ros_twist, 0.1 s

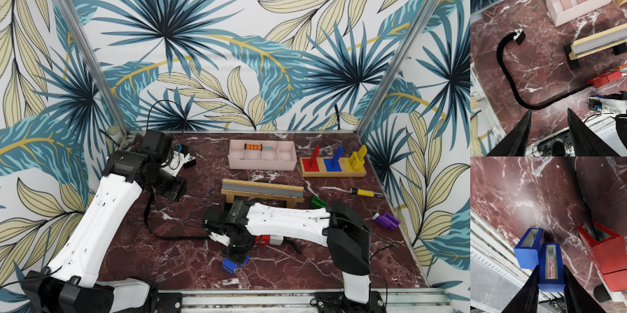R 128 30 69, -8 -2 -100, 85 -53 -6, 30. L 268 221 246, 36 -16 -92, -43 -90 -1, 52. Camera -116 55 865, 63 -1 -77, -1 -100 1

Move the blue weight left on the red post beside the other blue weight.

right_twist: {linear: {x: -0.008, y: -0.011, z: -0.003}, angular: {x: -0.08, y: 0.03, z: 0.01}}
right_gripper: {position: 0.000}
left_twist: {linear: {x: 0.000, y: 0.000, z: 0.000}, angular: {x: 0.00, y: 0.00, z: 0.00}}
left_gripper: {position: 0.052}
